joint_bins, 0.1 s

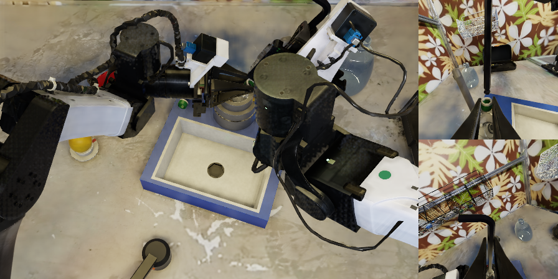R joints 45 83 57 18 62 32, 379 -128 296, 96 -28 -8, -29 -87 -40, 11. L joints -26 130 77 49 63 12, 411 -64 144, -1 -100 -4, -99 1 -14, 17. Camera 4 0 696, 48 0 -88, 0 -100 0

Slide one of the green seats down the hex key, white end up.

128 129 127 130 128 128 0 128 128 128 128 128 128 43
